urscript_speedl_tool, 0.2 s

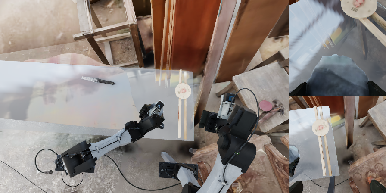R 277 723 64, 10 89 44, 98 -2 -19, 92. L 58 987 118, 42 72 56, 79 2 -61, 81. Camera 1048, 0 98 20, 100 0 0

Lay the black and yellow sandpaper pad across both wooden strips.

speedl(in_tool([0.000, 0.000, 0.000, 0.00, 0.00, 0.00]), a=5) # right
rq_move(0) # right
speedl(in_tool([0.063, 0.235, 0.077, -0.24, -0.02, 0.23]), a=5) # left
rq_move(38) # left
